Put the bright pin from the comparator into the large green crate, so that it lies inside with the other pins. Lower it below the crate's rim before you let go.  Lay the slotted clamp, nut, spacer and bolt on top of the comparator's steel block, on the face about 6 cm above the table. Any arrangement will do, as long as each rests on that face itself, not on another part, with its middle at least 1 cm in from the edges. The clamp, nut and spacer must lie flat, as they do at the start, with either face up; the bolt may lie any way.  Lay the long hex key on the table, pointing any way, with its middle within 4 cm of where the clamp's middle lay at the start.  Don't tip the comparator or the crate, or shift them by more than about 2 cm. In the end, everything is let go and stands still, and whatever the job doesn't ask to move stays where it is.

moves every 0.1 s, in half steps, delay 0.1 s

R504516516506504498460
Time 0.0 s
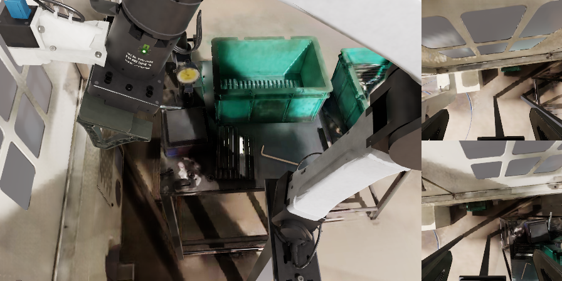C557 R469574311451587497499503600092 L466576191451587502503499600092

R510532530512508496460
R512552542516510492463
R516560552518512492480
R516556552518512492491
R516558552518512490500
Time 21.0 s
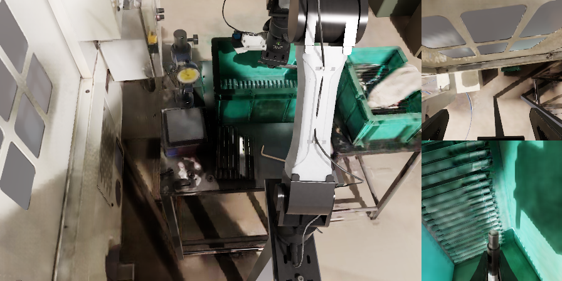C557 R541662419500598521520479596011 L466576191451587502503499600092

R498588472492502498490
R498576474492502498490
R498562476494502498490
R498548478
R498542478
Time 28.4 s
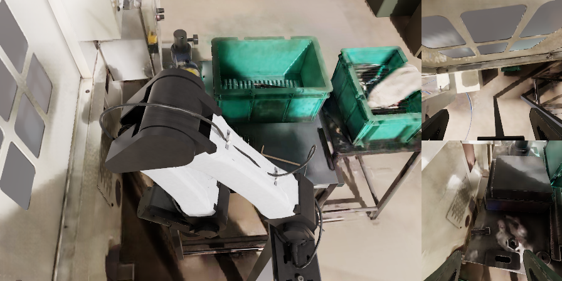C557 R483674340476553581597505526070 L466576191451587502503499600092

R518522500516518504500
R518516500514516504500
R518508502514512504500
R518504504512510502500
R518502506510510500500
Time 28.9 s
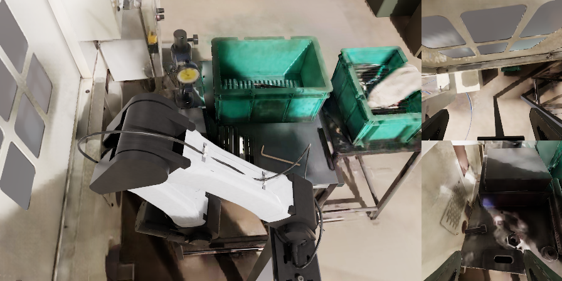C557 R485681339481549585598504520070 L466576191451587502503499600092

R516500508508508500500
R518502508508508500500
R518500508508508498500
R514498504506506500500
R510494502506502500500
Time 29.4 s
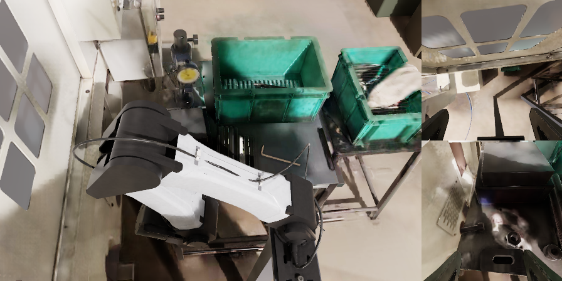C557 R484683339482549585598504518070 L466576191451587502503499600092

R512494502506502500500
R514492504506502500500
R514492504506504498500
R514492502504502496500
R514492502506502496500
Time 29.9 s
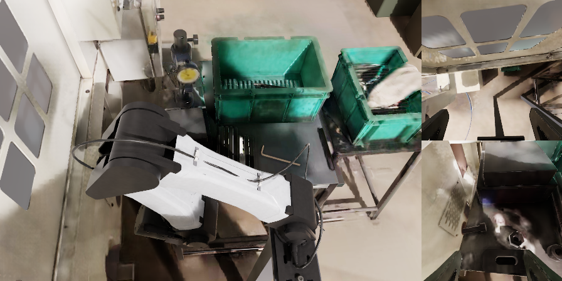C557 R484683339482549585598505518070 L466576191451587502503499600092

R512490502506502498500
R514490502506502498500
R514490504506504498500
R514490504506504498500
R514490502506502498500
R512490502506502498500
R512490504506502498500
R512490504506504498500
R518486498506502500500
R522484496506502502500
R526482496506504502500
R526490500506504500500
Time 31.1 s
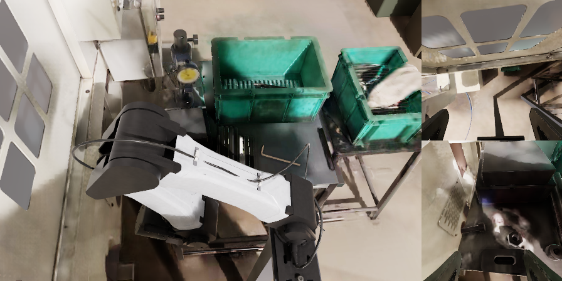C557 R485683339482549585598505518070 L466576191451587502503499600092

R522496504506506500500
R520502506508506498500
R520500506508506498500
R514496506506504498500
R512492504506502498500
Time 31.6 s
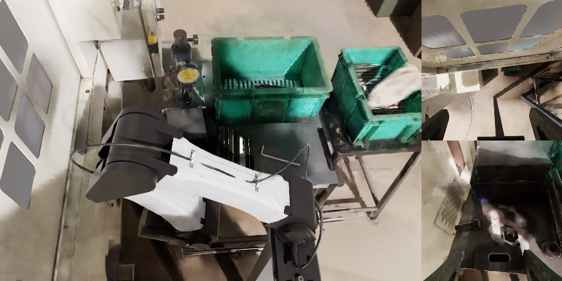C557 R486685339483549585598504518070 L466576191451587502503499600092

R510490502506502498500
R510490502506502498500
R510490504506502498500
R512490504506502498500
R510490504506502498500
R512490502506502498500
R510490502506502498500
R510490504506502498500
R512490504506502498500
R512490504506502498500
R512490502506502498500
R512490502506502498500
R512490502506502498500
R510498504504502498500
R510504504502504498500
R508510504
R506510504500502498500
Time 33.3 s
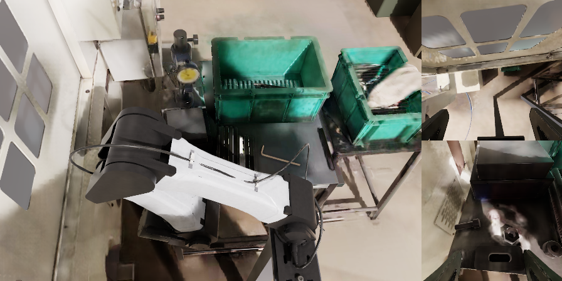C557 R485686339483549585598504518070 L466576191451587502503499600092

R514510506500504496500
R516508506
R514502506
R512498502
R512498502
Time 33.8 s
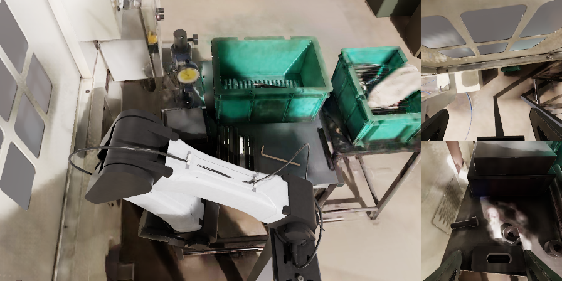C557 R486687339484550585599503517070 L466576191451587502503499600092

R510498502
R512498502
R510498502
R510498502
R510498502
R510498502
R510498502
R510498502
R510498502
R510498502
R508498502
R508498500
R508498500
R508498500
R508498500
R508498500
R508498500
R508498500
R508498500
R506498500
R504498500
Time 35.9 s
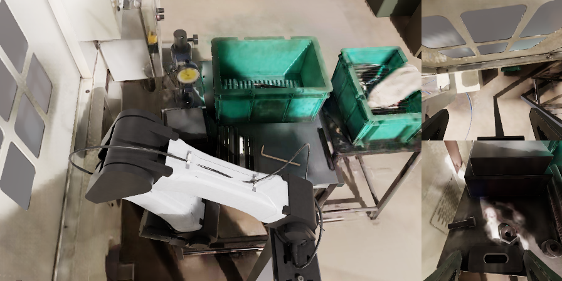C557 R487687340485550585599502516070 L466576191451587502503499600092

hold
hold
R502498502500500498471
R502498502500500498471
R500498502500500500486
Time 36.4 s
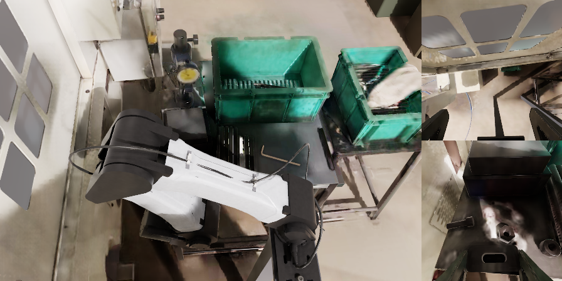C557 R487687339485550585599502516054 L466576191451587502503499600092

R500498500500500500489
R500498502500500500489
R500498502500500500489
R500472498504500502490
R500444494506500502490
R484416522510510506490
R456398552516520514490
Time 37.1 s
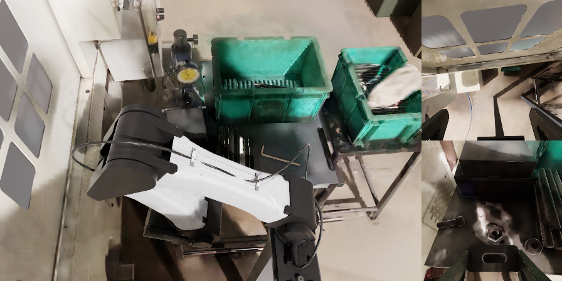C557 R490684339489551585599497515053 L466576191451587502503499600092

R447394580520528516490
R451394596522534512490
R451410596522532510490
R449422592522528510490
R455434586520524506490
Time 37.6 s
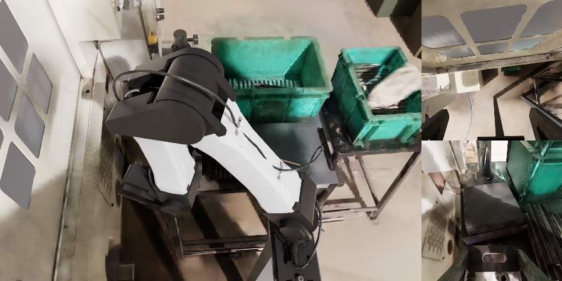C557 R485669353506545589600500494053 L466576191451587502503499600092

R461456586518526502490
R463470584518524502490
R469484574516522500490
R486500558512518496490
R492502550510516498490
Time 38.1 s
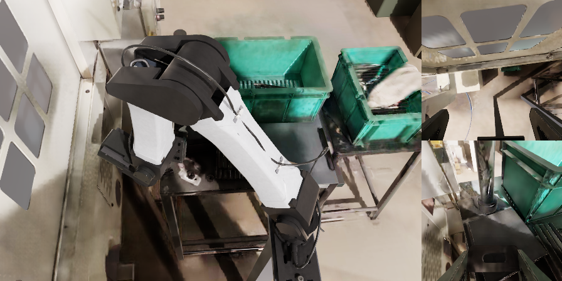C557 R480666368521539590597500478053 L466576191451587502503499600092

R490498544510514500490
R490494538510512502490
R492494532510510502490
R494496526508508502490
R496498524508506500490
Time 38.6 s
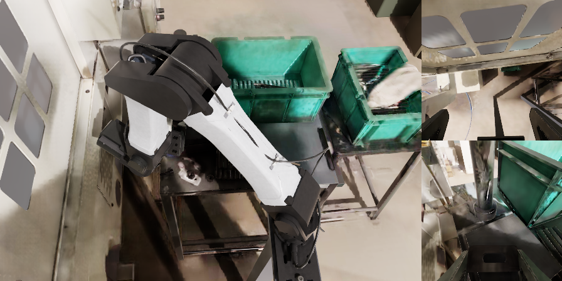C557 R480668374528537588596499471053 L466576191451587502503499600092

R496496522508506500490
R488496520504502502490
R480494518502500504490
R478494514
R480494514
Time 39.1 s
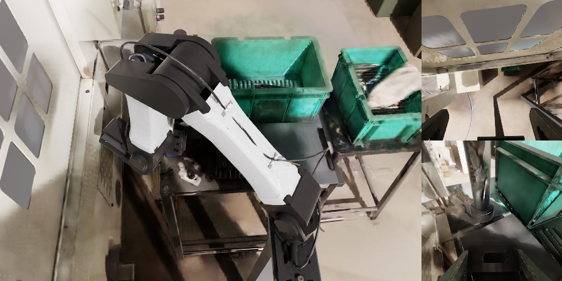C557 R481670375530538588595498469053 L466576191451587502503499600092

R484494512
R484494512
R484494512
R484494512
R484494512
R486492512
R490494508
R496496504
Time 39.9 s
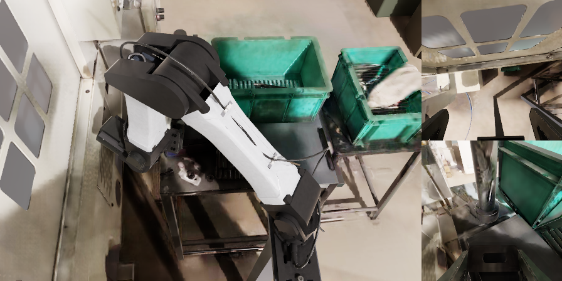C557 R479669376529538588595500469053 L466576191451587502503499600092

R496496504
R496496504
R496496504
R496496504
R496496504
R498496504
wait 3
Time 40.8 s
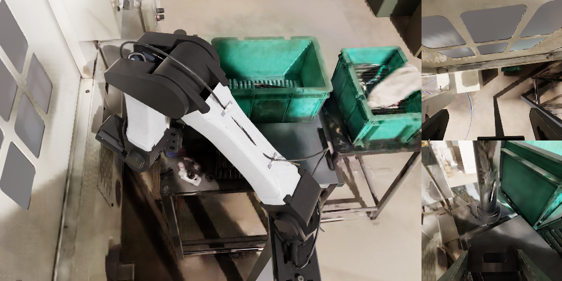C557 R479669377529538588595500469053 L466576191451587502503499600092

R500504508
R502508512502504500490
R504510514
R504508514500506502490
R504508514
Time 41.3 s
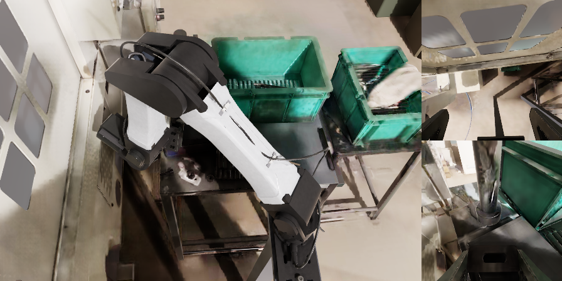C557 R479671378530538588595500468053 L466576191451587502503499600092

R500506514
R500504504
R496502498
R496502496500500502519
R496502496500500502519
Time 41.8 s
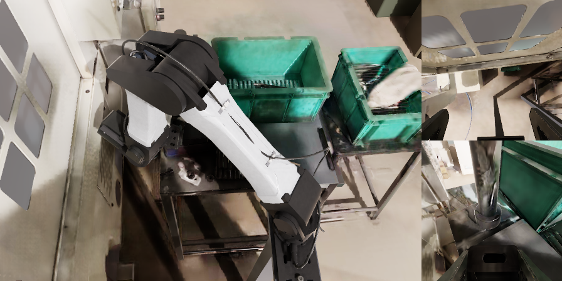C557 R479671380532537587594500466056 L466576191451587502503499600092

R498502496500500502512
R498502496
R498502496
R498502496
R498502496
R498502496
R498502496
R498502496
hold
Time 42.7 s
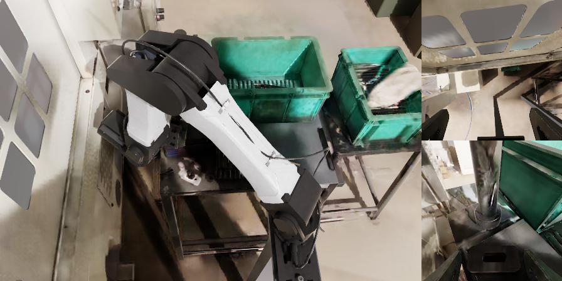C557 R479671380532537587594500466071 L466576191451587502503499600092

R486472494506500506500
R472442492512500510500
R464432486514500512500
R454424484514498518500
R468446462510492518500
